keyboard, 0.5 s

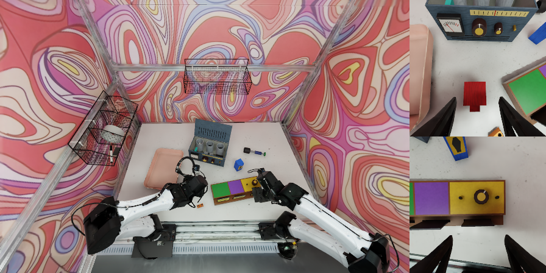R 287 798 286, -6 91 40, 98 -2 18, 78. L -46 795 334, 17 75 64, 97 -1 -24, 63. Camera 886, 0 77 64, 100 0 0

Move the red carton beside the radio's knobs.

L> a3 f26 w11 k2 q1 j2
